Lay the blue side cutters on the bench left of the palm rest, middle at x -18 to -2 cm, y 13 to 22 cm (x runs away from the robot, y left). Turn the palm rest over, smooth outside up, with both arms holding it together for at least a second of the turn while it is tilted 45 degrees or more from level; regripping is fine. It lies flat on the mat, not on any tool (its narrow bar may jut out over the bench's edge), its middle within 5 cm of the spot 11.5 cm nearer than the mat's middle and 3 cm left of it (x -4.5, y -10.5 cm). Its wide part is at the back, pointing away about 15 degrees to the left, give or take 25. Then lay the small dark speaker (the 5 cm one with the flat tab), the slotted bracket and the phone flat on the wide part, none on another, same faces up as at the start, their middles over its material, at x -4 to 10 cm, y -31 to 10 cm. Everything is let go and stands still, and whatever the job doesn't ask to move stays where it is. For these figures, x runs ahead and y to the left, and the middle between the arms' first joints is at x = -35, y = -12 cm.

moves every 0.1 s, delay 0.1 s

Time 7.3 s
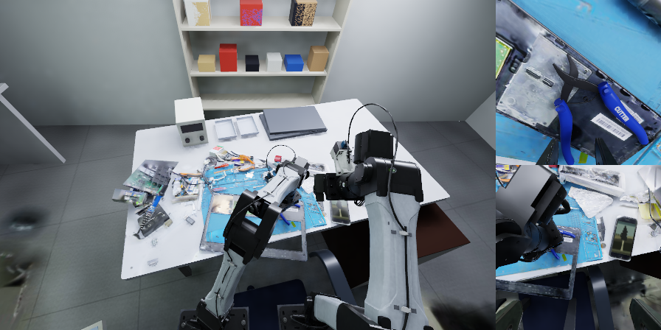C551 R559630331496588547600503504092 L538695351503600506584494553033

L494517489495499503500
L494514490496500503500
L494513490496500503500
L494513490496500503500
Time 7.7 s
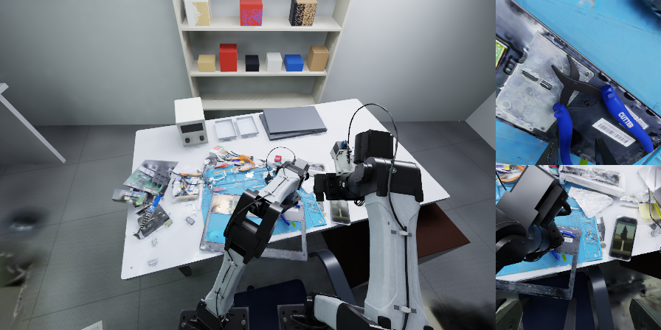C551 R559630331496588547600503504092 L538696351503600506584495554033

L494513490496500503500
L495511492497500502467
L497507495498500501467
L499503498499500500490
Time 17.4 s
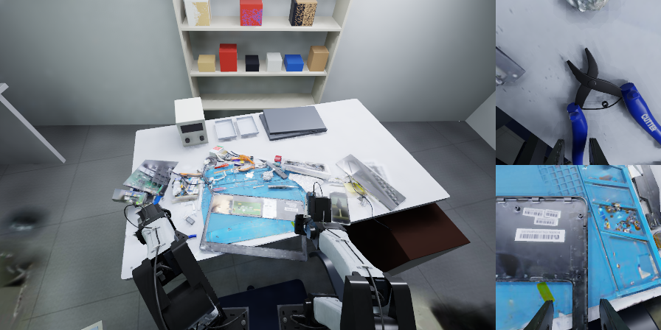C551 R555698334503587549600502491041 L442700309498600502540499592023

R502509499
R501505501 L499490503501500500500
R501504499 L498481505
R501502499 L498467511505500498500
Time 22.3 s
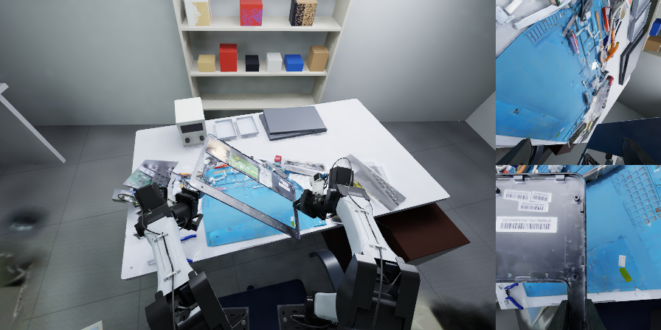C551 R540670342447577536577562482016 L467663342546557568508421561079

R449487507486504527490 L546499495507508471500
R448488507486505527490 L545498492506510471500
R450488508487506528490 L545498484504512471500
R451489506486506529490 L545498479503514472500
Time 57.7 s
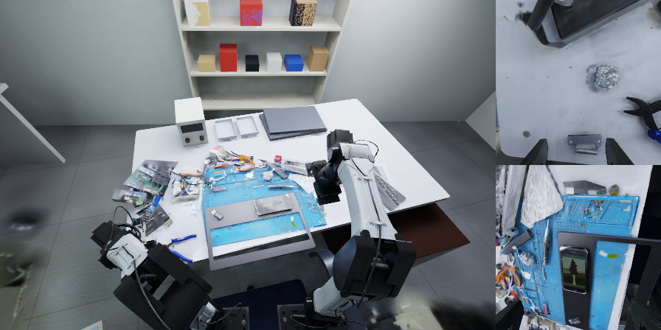C551 R557655350493596527520528406091 L417697305487597522595505531051

L512522487495498493500
L512520487495498494500
L511519488495498494500
L512519488495498494500
L511519488495498494500
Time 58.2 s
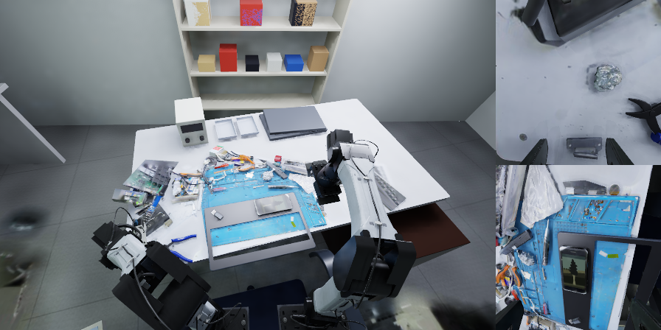C551 R557655350493596527520528406091 L418699304489597522595504531051

L509516490496498495460
L504509493497499497460
L501504496498499500469
L500503496498499500473
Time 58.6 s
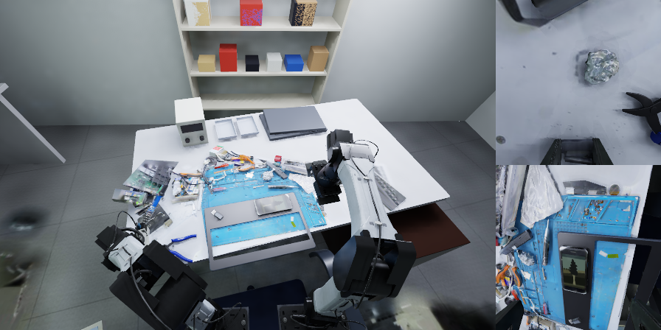C551 R557655350493596527520528406091 L420702303493598520595500532028

L500503496498500500473
L501503496498500500473
L501503496
L501503496
L501503497
L501503497
L501503496
L501503496
L501503497
L501503497
L501503496
L501503497
L501503497
L501503496
L501503496
L498497498499500501490
L495491500500500502490
L495479501
L495468501
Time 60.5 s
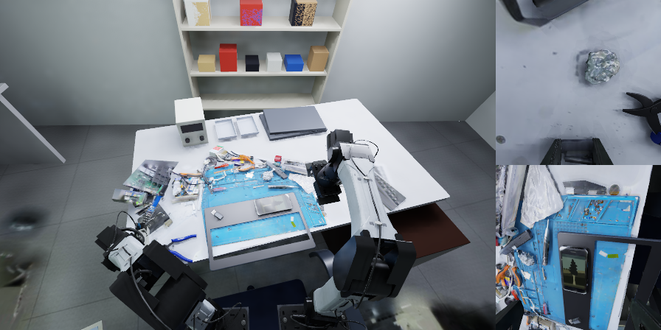C551 R557655350493596527520528406091 L421702302494598519594499533028

L492457504502500504490
L487447511505501507490
L485453513507501508490
L486465514507501508490
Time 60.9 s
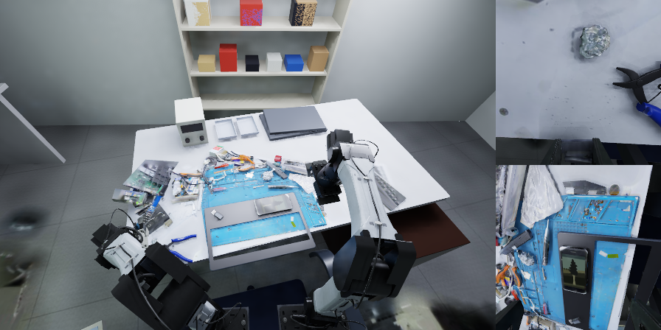C551 R557655350493596527520528406091 L422694300496599514594499533028

L490475511506501506490
L492478510506501506490
L491477510506501506490
L492478510506501505490
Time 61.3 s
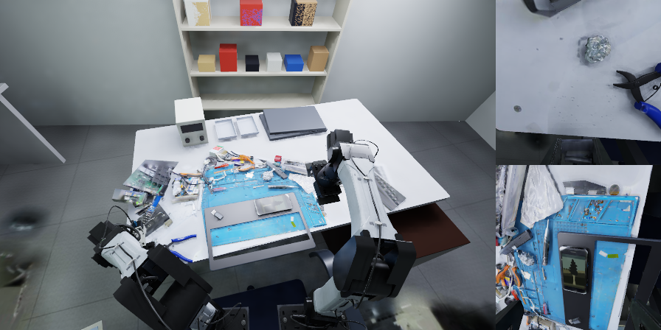C551 R557655350493596527520528406091 L421693300495599515594500534028

L492480510505501505490
L496487507504501503490
L500494504
L502498503
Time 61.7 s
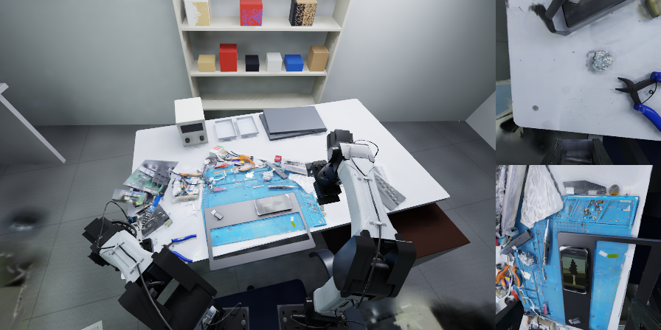C551 R557655350493596527520528406091 L419688302490598518594503534028

L501499503
L501500502
hold
hold
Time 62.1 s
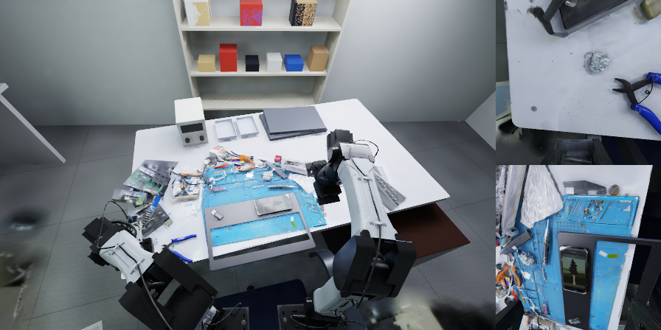C551 R557655350493596527520528406091 L419688302491598519594502533028

hold
L508500505
L516500510
L527501515
L535503517
L539508515497498497490
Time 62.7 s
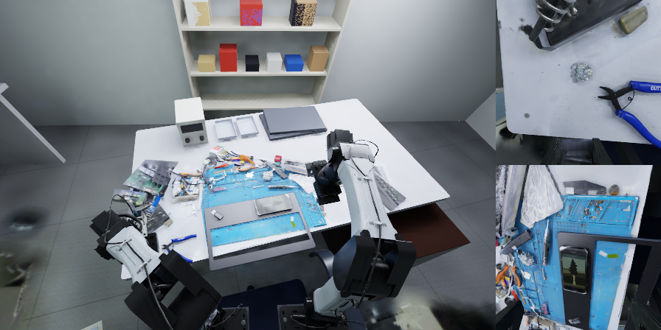C551 R557655350493596527520528406091 L425685309490597523595503530028

L539511512496496497490
L539512511496495497490
L539511510496495498490
L537511510496495499490
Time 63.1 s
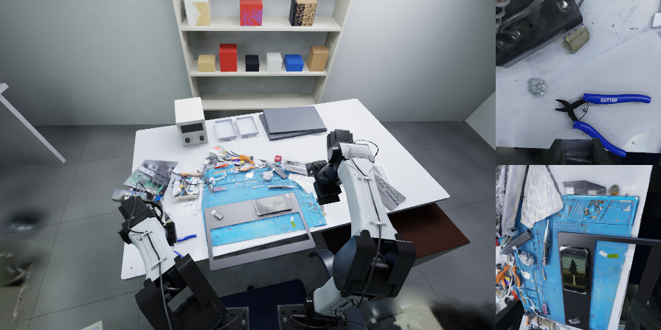C551 R557655350493596527520528406091 L437685317493597523596500528028

L536511510495495499490
L535511510495494499490
L534511510496494500490
L532511511496494500490
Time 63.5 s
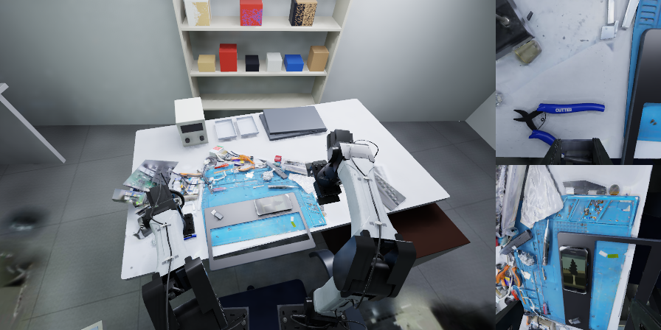C551 R557655350493596527520528406091 L450685324495597523596498527028

L531511513496494501490
L530510515496494501490
L529510518496494501490
L528508521497494502490
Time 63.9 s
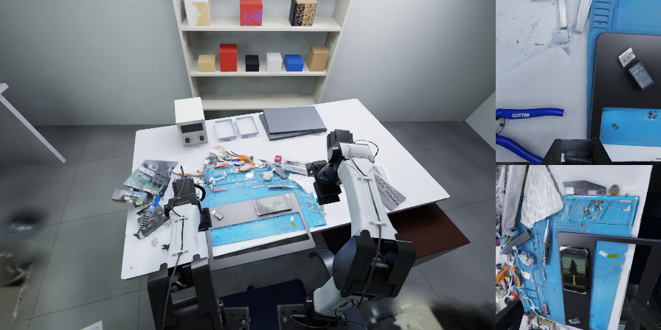C551 R557655350493596527520528406091 L463686329497598522596497527028

L528507521497494502490
L529507521497495502490
L528508521497495502490
L529508520497495503490
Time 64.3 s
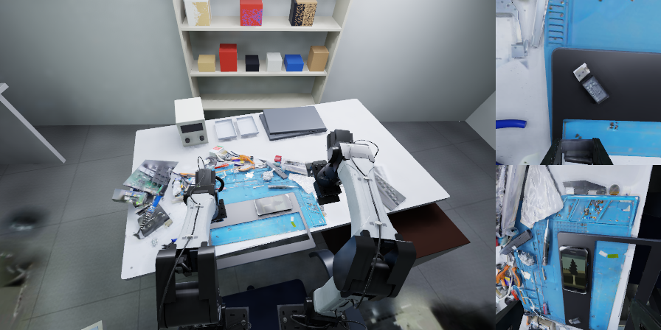C551 R557655350493596527520528406091 L474686338498598522596496527028

L528509519497495503490
L528510519497495503490
L528511519497495503490
L525520517497496503490
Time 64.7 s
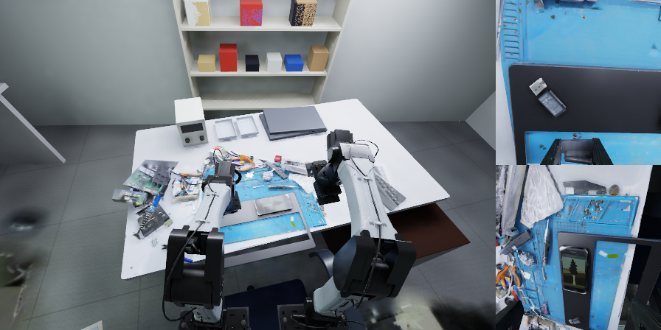C551 R557655350493596527520528406091 L486685345499598522596495527028

L522528515497496504490
L511538509497496504490
L502542505497496504490
L495534498497497505490
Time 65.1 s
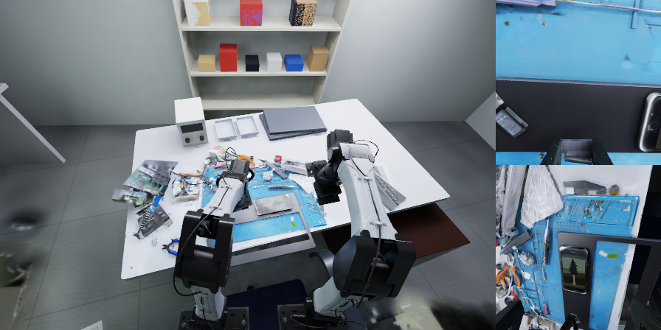C551 R557655350493596527520528406091 L493691352500597524596493529028

L493529489494498505490
L492524487493498505490
L493522489494498505490
L493522489494498505490
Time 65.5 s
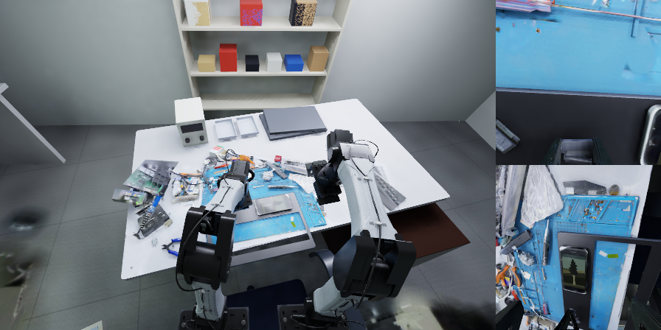C551 R557655350493596527520528406091 L493693352499597524595493529028

L493522489494499505490
L494518491495499504523
L497510495498499503523
L499503499500500502519
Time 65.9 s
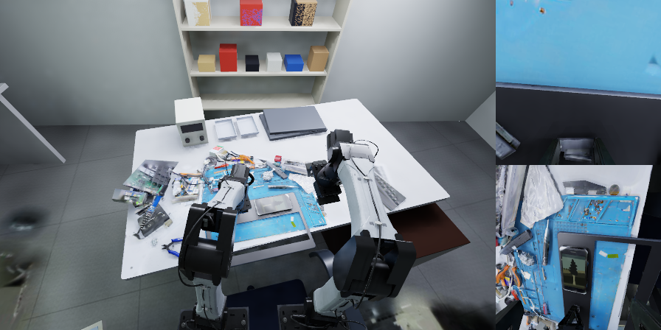C551 R557655350493596527520528406091 L491698349496598519595498531049

hold
hold
hold
L501491502501500499500
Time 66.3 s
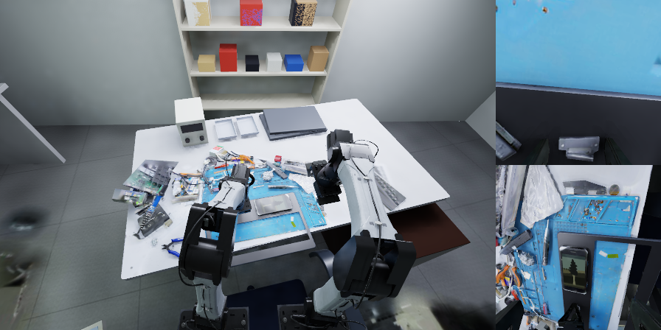C551 R557655350493596527520528406091 L491698349495598519595499531049

L502482505502500499500
L500467505503500499500
L500452508506500499500
L496435511513500497500
L490424511518500496500
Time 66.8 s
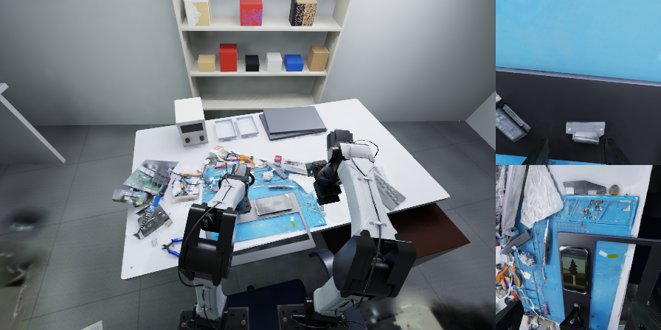C551 R557655350493596527520528406091 L491693346494599516595501531049

L485418508521500496500
L481419505521501496500
L481427503519501496500
L483433502517502496500
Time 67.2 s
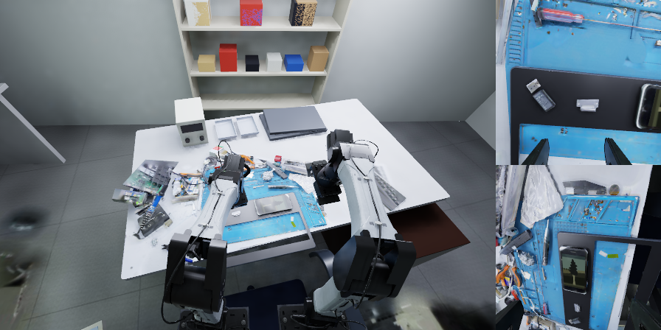C551 R557655350493596527520528406091 L486673346495595531595494532049

L490451503513503497500
L496466504509503497500
L500477503506503498500
L500479503506502498500
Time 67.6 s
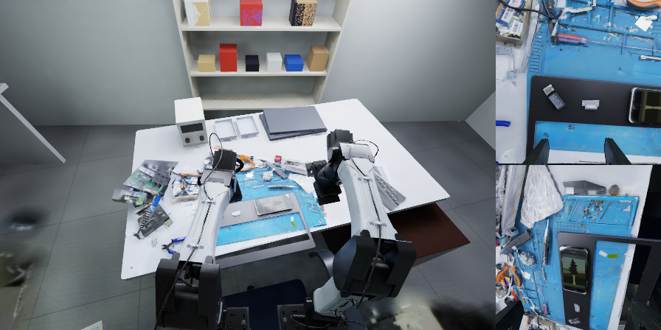C551 R557655350493596527520528406091 L483666346496593537595492531049

L499479504506502498500
L500479504506502497500
L499481503505501498500
L500486502504501498500
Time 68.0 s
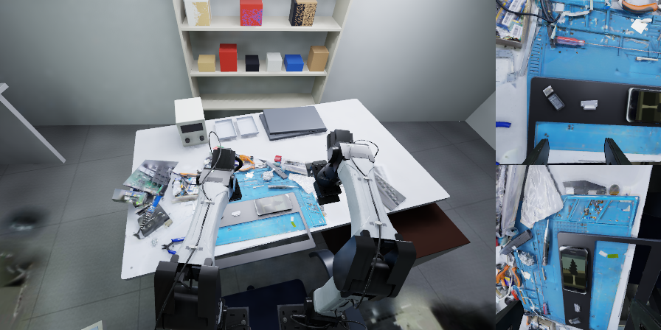C551 R557655350493596527520528406091 L483663346497591540595490530049

L500493501
hold
hold
hold
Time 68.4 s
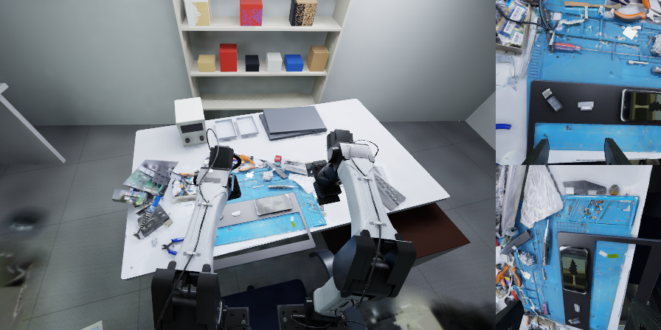C551 R557655350493596527520528406091 L483661347499591542595488529049

hold
hold
hold
hold
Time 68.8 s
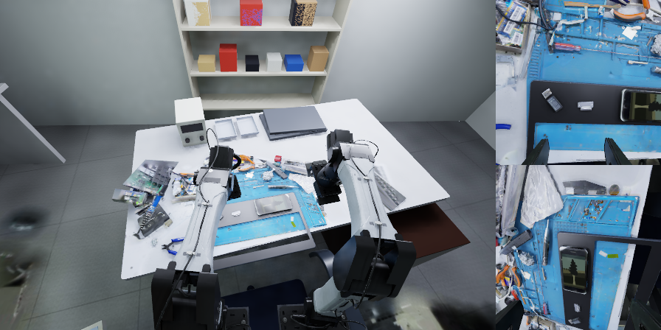C551 R557655350493596527520528406091 L483661347499591542595488529049

hold
hold
hold
hold
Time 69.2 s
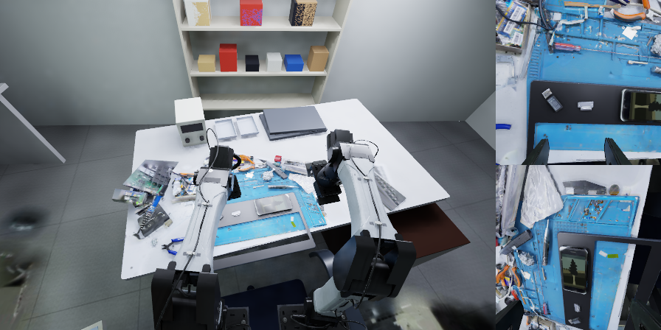C551 R557655350493596527520528406091 L483661347499591542595488529049

hold
hold
hold
hold
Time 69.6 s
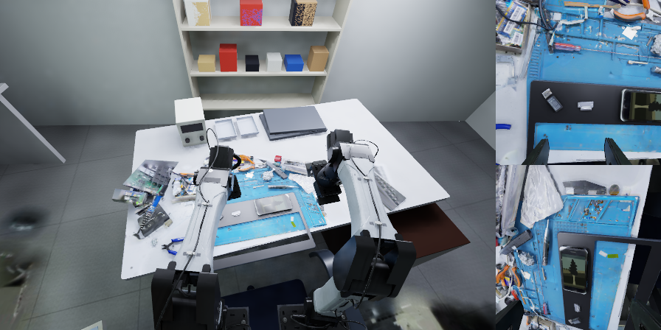C551 R557655350493596527520528406091 L483661347499591542595488529049

done
